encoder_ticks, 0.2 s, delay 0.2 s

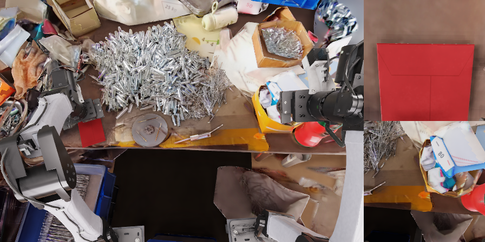R joints -14 77 99 -84 -5 -12, 278 -285 316, 47 -2 -88, -2 -100 2, 92. L joints 12 115 79 -40 -1 -5, 413 328 29, 22 7 -97, 28 -96 0, 91. Camera 34 10 841, 39 -2 -92, -7 -100 0
1889,2922,3178,1094,1993,1912,92,2186,3361,2952,1592,2042,1994,91

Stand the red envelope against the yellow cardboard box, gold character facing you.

1889,2922,3178,1094,1993,1912,92,2191,3359,2951,1601,2051,2003,92
